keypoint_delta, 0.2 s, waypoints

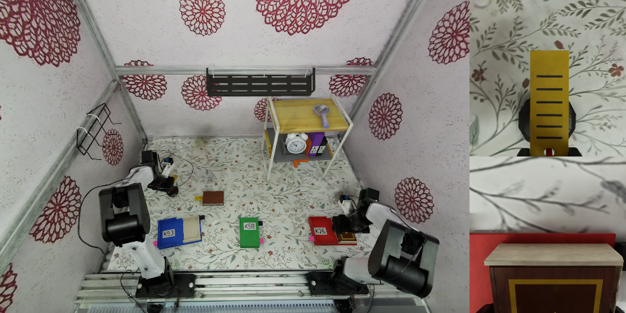R 456 856 323, 1 99 13, 100 -1 1, 79. L -302 819 501, 10 94 33, 97 -2 -23, 23. Camera 880, 0 77 64, 100 0 0

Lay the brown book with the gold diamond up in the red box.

R504504495493499498502501504 L500500500489501502511500497
